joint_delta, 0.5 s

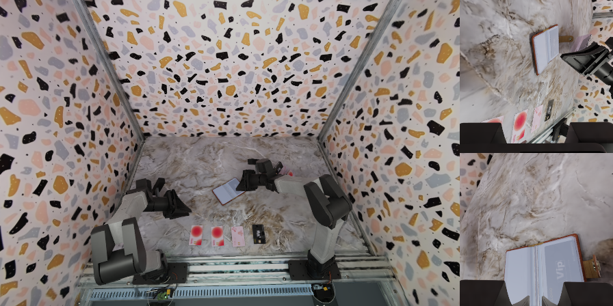R joints 27 109 60 6 -29 24, 349 -19 47, 35 72 -59, 40 -69 -60, 15. L joints 16 78 41 -48 56 -8, 201 209 114, 27 -79 -56, 20 -52 83, 22. Camera -133 61 883, 66 -4 -75, -3 -100 3

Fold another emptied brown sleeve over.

R491494537418537426510 L500500500500500500501
